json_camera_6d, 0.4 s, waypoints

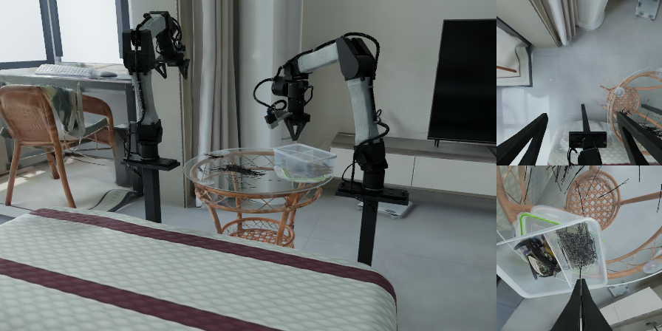R 167 -101 1461, 0 96 29, -36 -27 89, 1. L -304 -373 1696, 16 74 65, 93 10 -35, 94. Camera 447, 1 -96 -29
{"right": {"position": [0.167, -0.101, 1.461], "rotation": [-0.933, 0.105, -0.345, -0.361, -0.267, 0.894], "gripper": 0.001}, "left": {"position": [-0.304, -0.373, 1.696], "rotation": [0.324, -0.663, 0.674, 0.933, 0.104, -0.345], "gripper": 0.094}}

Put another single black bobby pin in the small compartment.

{"right": {"position": [0.177, -0.102, 1.476], "rotation": [-0.831, 0.165, -0.531, -0.556, -0.249, 0.793], "gripper": 0.000}, "left": {"position": [-0.304, -0.373, 1.696], "rotation": [0.324, -0.664, 0.674, 0.933, 0.104, -0.346], "gripper": 0.094}}
